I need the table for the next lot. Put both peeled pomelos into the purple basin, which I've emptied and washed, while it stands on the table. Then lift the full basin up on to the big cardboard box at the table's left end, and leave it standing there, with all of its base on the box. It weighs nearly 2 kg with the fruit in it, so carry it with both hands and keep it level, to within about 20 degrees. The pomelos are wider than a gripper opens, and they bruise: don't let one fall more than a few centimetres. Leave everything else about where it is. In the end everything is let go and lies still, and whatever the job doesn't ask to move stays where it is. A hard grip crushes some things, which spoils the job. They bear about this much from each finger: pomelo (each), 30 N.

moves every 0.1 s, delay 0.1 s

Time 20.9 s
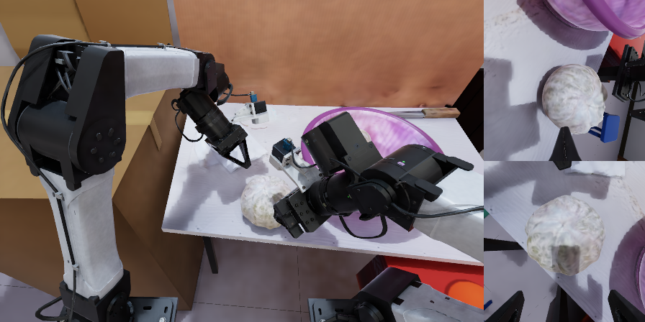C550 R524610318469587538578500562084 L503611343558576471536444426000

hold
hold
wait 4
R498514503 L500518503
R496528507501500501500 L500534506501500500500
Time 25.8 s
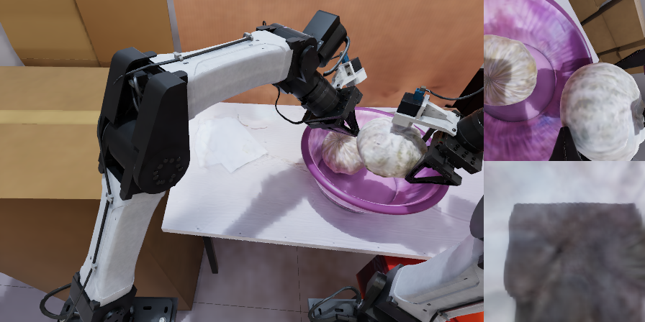C550 R582593331470593521556499583084 L559588348575565489547435440000

R507508524512492512500 L571492470503510480500
R490521519511494514500 L556506467502512482500
R479528517510495515500 L547516466502513483500
R471526513509496516500 L539521464501513486500
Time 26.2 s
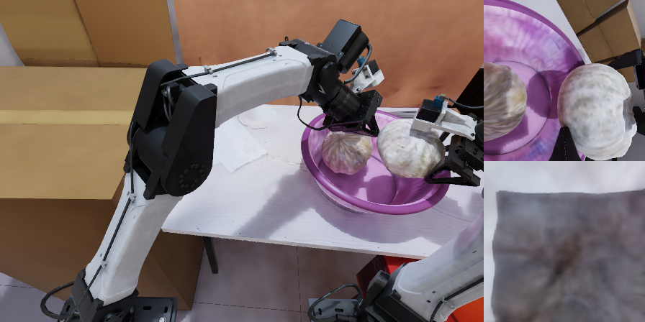C550 R593600334472593523553495585084 L569593350579561492545434440000

R468519511508496517500 L538518464501514486500
R468507511508496517500 L538506464501514486500
R467500509507496518500 L537498464501514486500
R472499506506496514500 L530500470501511490500
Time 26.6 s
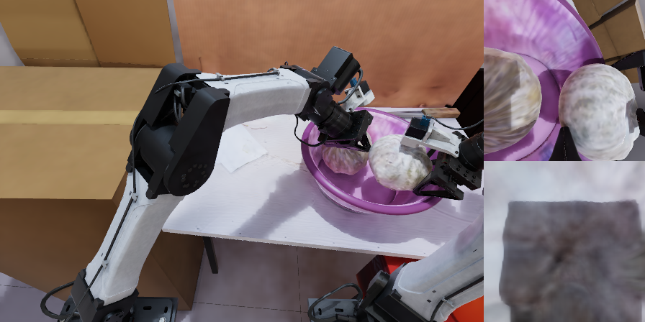C550 R592609334471593523553495584084 L569603350578562493547434442000

R478499503504496511500 L524503477500508493500
R484500501502497509500 L517512482499505497500
R489501498501497506500 L512520486498503500500
R492503494499497505500 L505526488497502503500
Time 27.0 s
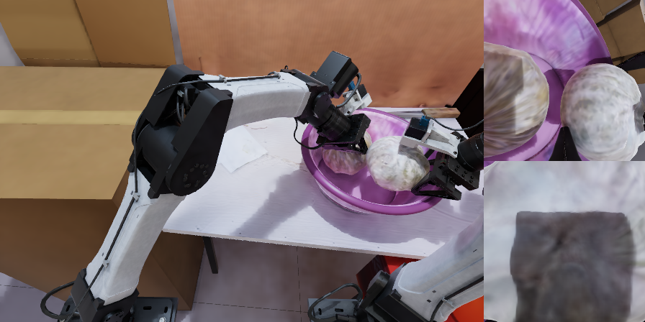C550 R592609335471592525554495584084 L568606351577564494549435442000

R496505490497497504500 L499529491496501505500
R496497484494497505500 L494518491496501506500
R496489478492498507500 L485515494494500508500
R501468483494498505500 L488492500497499505500
